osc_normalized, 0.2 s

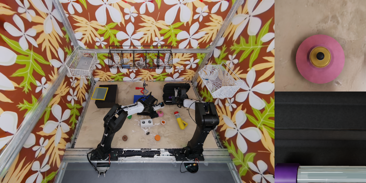R 484 -298 36, 68 0 -73, 0 -100 0, 27. L 318 -94 52, 14 -56 -81, -97 -25 1, 78. Camera -125 60 896, 63 1 -78, 0 -100 -1

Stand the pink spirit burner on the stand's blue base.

[0.000, 0.000, 0.000, 0.000, 0.000, 0.000, 0.52, 0.002, -0.002, 0.002, 0.001, 0.000, 0.004, -0.70]
